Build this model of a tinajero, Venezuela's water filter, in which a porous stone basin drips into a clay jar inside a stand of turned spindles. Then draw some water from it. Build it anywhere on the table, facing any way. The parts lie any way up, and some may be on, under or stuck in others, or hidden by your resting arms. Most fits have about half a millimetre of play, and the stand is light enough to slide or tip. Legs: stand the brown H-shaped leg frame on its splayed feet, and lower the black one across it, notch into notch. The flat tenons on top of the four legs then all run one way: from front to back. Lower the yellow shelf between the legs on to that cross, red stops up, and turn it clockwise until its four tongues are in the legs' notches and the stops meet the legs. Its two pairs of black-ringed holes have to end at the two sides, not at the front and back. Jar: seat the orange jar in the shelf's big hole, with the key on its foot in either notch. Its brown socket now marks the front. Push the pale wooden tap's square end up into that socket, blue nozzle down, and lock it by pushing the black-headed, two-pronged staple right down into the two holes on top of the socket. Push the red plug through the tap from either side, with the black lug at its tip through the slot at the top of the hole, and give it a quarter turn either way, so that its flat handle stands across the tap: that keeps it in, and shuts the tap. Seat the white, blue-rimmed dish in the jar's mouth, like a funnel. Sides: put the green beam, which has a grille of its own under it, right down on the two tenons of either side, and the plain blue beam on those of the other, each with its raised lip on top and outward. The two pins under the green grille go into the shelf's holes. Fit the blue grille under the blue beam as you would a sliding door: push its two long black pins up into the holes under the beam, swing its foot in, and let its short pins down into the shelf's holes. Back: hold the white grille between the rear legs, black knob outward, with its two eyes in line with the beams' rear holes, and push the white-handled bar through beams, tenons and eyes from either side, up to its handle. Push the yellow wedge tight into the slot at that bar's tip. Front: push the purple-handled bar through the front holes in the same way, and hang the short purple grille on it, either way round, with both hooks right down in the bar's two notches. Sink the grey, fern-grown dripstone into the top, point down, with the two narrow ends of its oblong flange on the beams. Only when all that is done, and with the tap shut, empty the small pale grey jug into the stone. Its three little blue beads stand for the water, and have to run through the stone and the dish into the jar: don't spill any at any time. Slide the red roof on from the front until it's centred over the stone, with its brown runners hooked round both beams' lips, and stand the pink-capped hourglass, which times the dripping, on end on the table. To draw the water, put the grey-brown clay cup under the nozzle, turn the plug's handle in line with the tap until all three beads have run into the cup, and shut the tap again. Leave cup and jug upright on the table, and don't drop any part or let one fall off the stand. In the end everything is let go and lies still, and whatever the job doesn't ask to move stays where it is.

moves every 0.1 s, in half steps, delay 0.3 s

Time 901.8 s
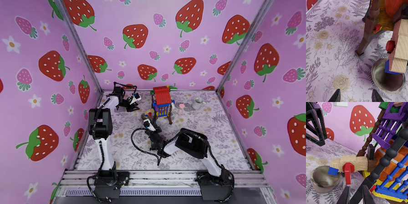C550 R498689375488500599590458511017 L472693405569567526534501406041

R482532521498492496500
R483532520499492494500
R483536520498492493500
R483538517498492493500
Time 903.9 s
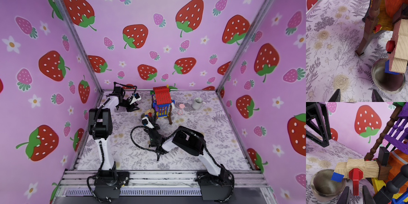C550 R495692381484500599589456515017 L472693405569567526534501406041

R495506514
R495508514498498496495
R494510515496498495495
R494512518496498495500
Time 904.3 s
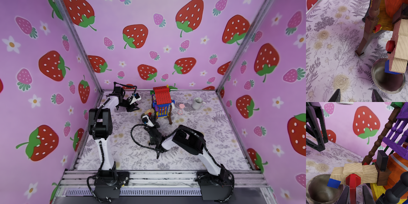C550 R495691383485499599590458514017 L472693405569567526534501406041

R496514519496498495500
R498516513496500495500
R498516506495500494500
R499514502495500494500
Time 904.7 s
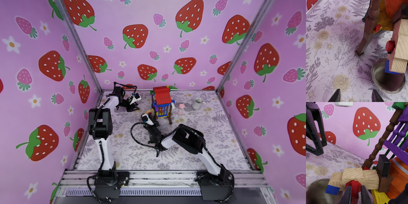C550 R494690386484498599590458514013 L472693405569567526534501406041

R500514500496500495500
R500512500
R500510500
R500510500
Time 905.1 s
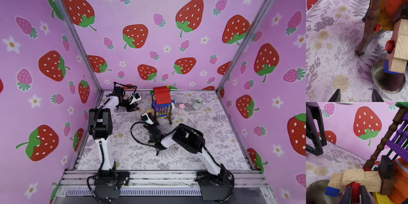C550 R494691387484499599589457514013 L472693405569567526534501406041

R500508500
R500506500
hold
hold
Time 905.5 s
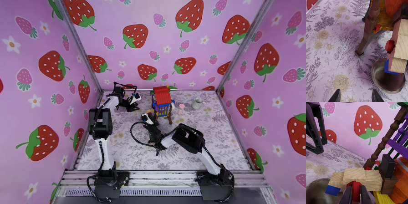C550 R494692387484500599589456515013 L472693405569567526534501406041

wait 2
R498500499502500494500
R495500496501500488500
R494500495503500480500
R490502493506498472500
R490502493506498465500
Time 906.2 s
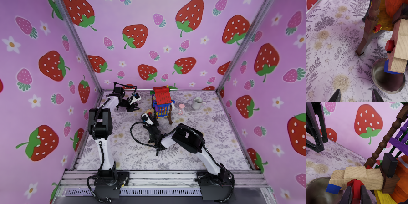C550 R494693387484501599588455515013 L472693405569567526534501406041

R492502494507500460500
R494498495507500460500
R492498497508500459500
R494500495508500459500
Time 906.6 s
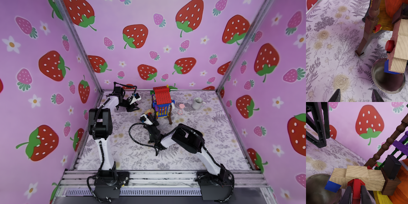C550 R494693387484501599581443514013 L472693405569567526534501406041

R494500495508500459500
R494502495508500459500
R495500494508500459500
R495502494508500459500
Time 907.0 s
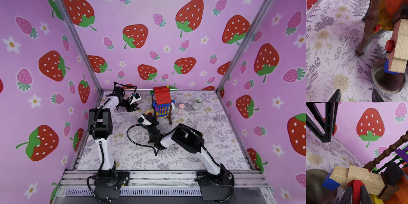C550 R494693387484501599568428512013 L472693405569567526534501406041

R495500494508500459500
R493500492508500459500
R493500492508500459500
R493500492508502459500
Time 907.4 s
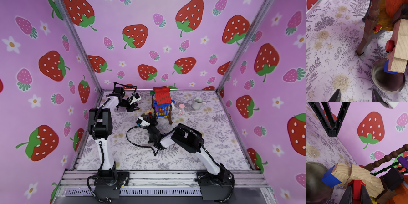C550 R493694387484501599553416510013 L472693405569567526534501406041

R493500492508502459500
R493500492508502459500
R494502491508500459500
R494502491508500459500
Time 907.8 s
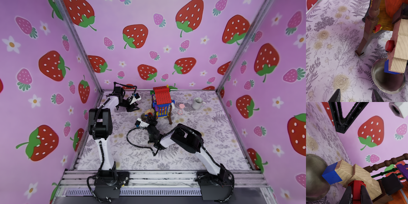C550 R493694388484501599536407507013 L472693405569567526534501406041

R494502491508500459500
R494500491508500459500
R494500491508500459500
R494500491508500459500
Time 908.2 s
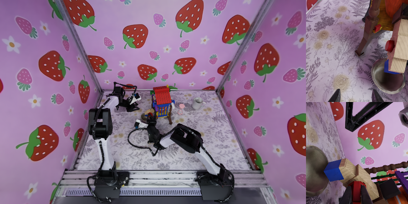C550 R493695388484501599517402504013 L472693405569567526534501406041

R496502489510500460500
R497502490510502460500
R497502490510502460500
R496500492508502459500
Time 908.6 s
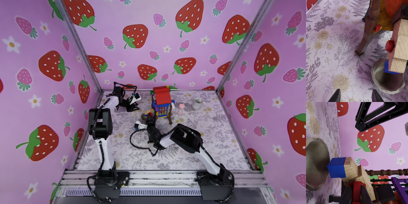C550 R493695388484501599498400501013 L472693405569567526534501406041

R497502490508500459500
R497502490508500459500
R499502492508502462500
R499502492508502466500
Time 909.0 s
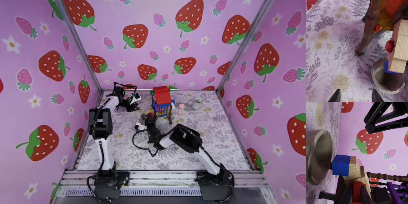C550 R493696388485501599479402498013 L472693405569567526534501406041

R500500493506502472500
R498500493504500481500
R498500493504500488500
R498500493503500492500
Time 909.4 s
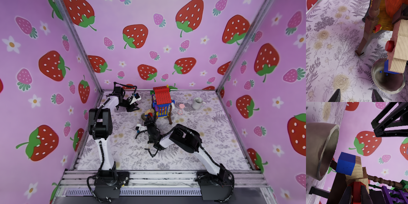C550 R493696388485501599463407495013 L472693405569567526534501406041

R498500493
R498498493
R498498493
R498498493
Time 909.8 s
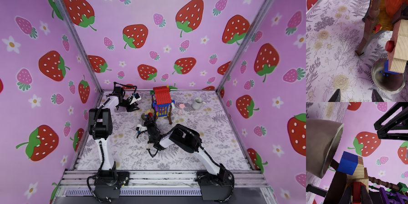C550 R493696388485500599458409494013 L472693405569567526534501406041

R499498494
hold
hold
hold
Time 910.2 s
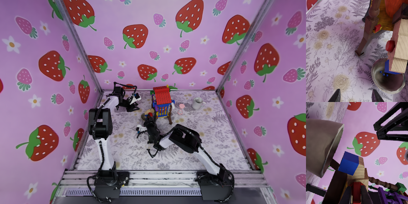C550 R493696387485500599457410493013 L472693405569567526534501406041

hold
hold
hold
R501500498498500506500
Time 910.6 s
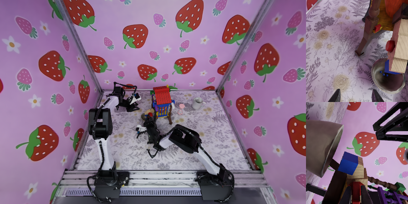C550 R493696387485500599458410493013 L472693405569567526534501406041

R498500499497500510500
R498498499496500522500
R498498496493500530500
R497496498493498537500
R497494498492498541500
R497492498491498543500
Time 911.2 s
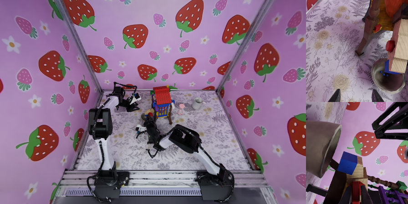C550 R493696387485500599463407494013 L472693405569567526534501406041

R497492498491498543500
R497490498491498543500
R498488499491498543500
R500488500490498544500
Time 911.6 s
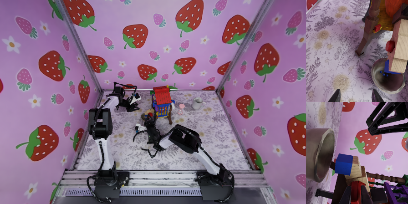C550 R493696387485500599481402497013 L472693405569567526534501406041

R500486500490498544500
R502486501490498544500
R503484502491498543500
R505484504491498543500
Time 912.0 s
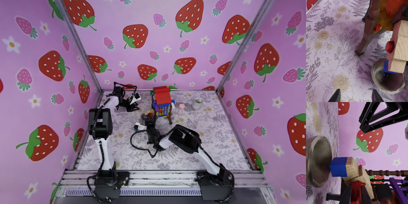C550 R493696387485500599501400500013 L472693405569567526534501406041

R505484504491498543500
R505484504490498544500
R505484504490498544500
R503484502490498544500
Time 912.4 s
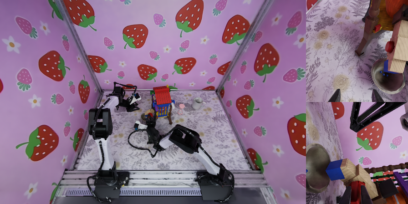C550 R493696387485500599521402503013 L472693405569567526534501406041

R503484502490498544500
R504484501490498544500
R506484502490498544500
R506484502491498543500
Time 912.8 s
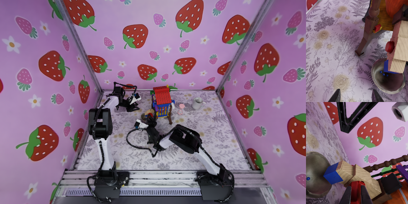C550 R493695387485500599540409506013 L472693405569567526534501406041

R503482502492498544500
R505480504491498546500
R505480504491496546500
R505478504491496546500
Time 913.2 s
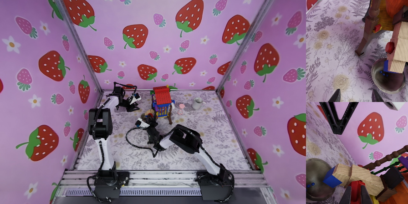C550 R493695386485500599557418509013 L472693405569567526534501406041

R506476505491498546500
R505474504493498547500
R506474505493498547500
R506476505493498547500
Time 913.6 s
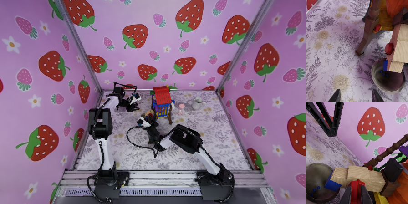C550 R494696386485501599572431512013 L472693405569567526534501406041

R506474505493498547500
R505472506495498541500
R504472505496496536500
R504472505498496526500
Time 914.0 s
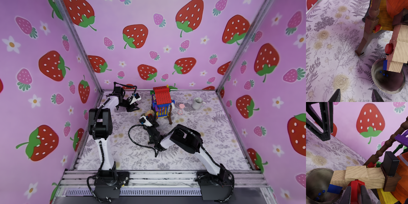C550 R494696386485501599583446514013 L472693405569567526534501406041

R502472504499496519500
R501472506501498513500
R501472506500498510500
R501472506500498507500
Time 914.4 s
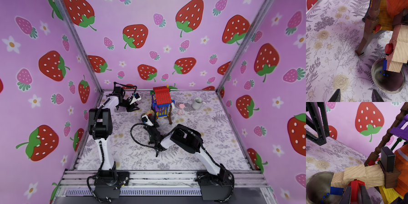C550 R494696386484501599589457515013 L472693405569567526534501406041

R501472506500498507500
R502476504501498506500
R502484504
R502496501
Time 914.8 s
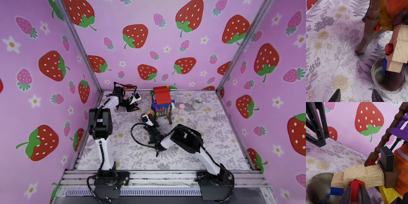C550 R494695386484501599590459515013 L472693405569567526534501406041

hold
hold
hold
hold
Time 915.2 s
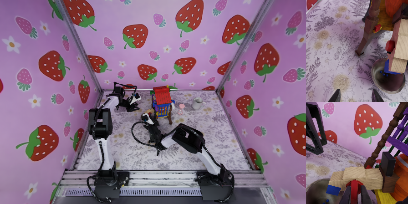C550 R495692387483500599591460516013 L472693405569567526534501406041

hold
hold
hold
hold
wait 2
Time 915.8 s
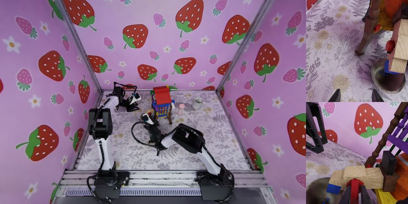C550 R495693387483501599590460516013 L472693405569567526534501406041

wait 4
R497498498500500500507
R494498495502498501507
R494498495
R494498495
R494498491
R496498485
R500498480
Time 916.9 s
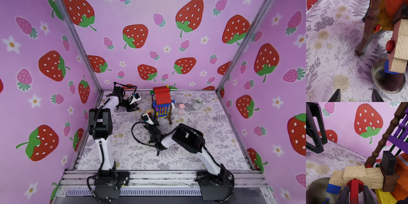C550 R495693387483500599590460516019 L472693405569567526534501406041

R501498476
R497494473
R499492474
R501492476
R503494475
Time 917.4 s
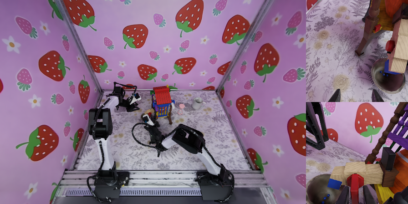C550 R495693384482501598590460517019 L472693405569567526534501406041

R505494466
R505494456
R506488448
R508480446
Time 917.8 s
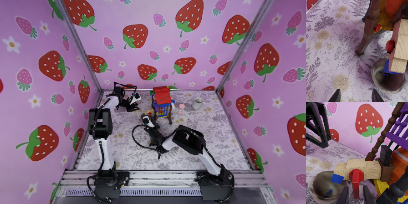C550 R496693381482501598590460517019 L472693405569567526534501406041

R507480463
R507480468
R507486473
R508490469
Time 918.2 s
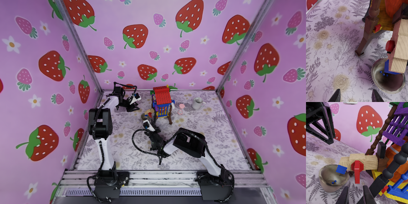C550 R496692373481501598590460518019 L472693405569567526534501406041

R505490474
R504490478
R503492480
R503494480
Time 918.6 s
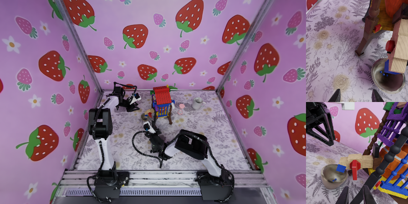C550 R497690369481500598590461517019 L472693405569567526534501406041

R502494477
R504492478
R503494482
R501496488
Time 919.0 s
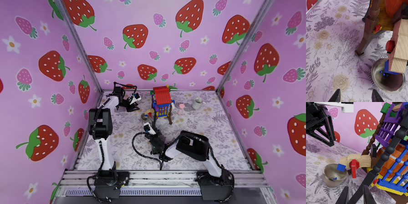C550 R497689367482500598590461517019 L472693405569567526534501406041

R500498493
R499500494
R499500494
R499500494
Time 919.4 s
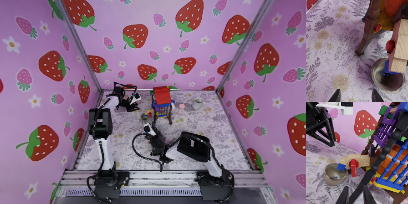C550 R498688365482500598591461516019 L472693405569567526534501406041

R499500494
hold
hold
hold
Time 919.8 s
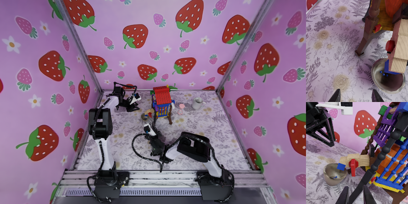C550 R498688365482499598591461516019 L472693405569567526534501406041

hold
R511488496500500500540 L492486501504498498539
R519476491499500502540 L483472503508496496539
R537456483500500503540 L476446502515494493522
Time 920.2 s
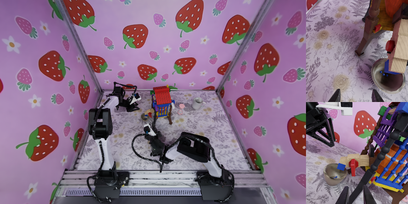C550 R498688365483499598591461516019 L472693405569567526534501406041

R547442477500502503521 L466420502522494491500
R564438470500502503512 L459386502532492491500
R577440467499504502500 L456362500540492490500
R570458472 L465376494537494490500
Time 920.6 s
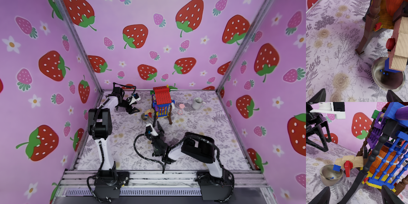C550 R503681362483498598592463515078 L469692404570566528536501407079

R554476480 L476400492530496493500
R535494486498502493500 L485430494522498494500
R526506489497500490500 L489448494518500496500
R517508490498500493500 L491456496515500496500
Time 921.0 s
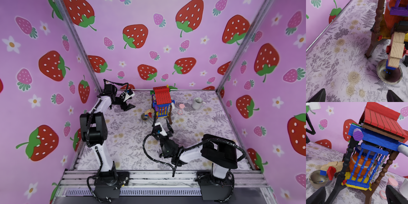C550 R515669357485496599594468513079 L462676404571558541541514410079

R515504493499500494500 L489454494515498496500
R512504494 L492452494517500497500
R512504494 L492450494516500499500
R512500494 L492450494516498499500
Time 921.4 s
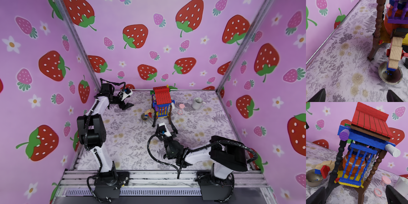C550 R519668355485496599594467513079 L461673404571555543542516411079

R512498494 L492452494516498499500
R510502497 L492454494516498499500
R504506498 L494460495513500499500
R500510500498500493500 L495466496511500498500
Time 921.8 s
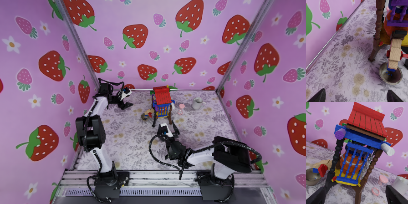C550 R522667354485496599594467512079 L460670403571553545542519411079

R497512500498500493500 L497470498510500500500
R497512500498500493500 L497470498510500500500
R497510500498500493500 L497472498510500500500
R497510500 L497470498510500500500
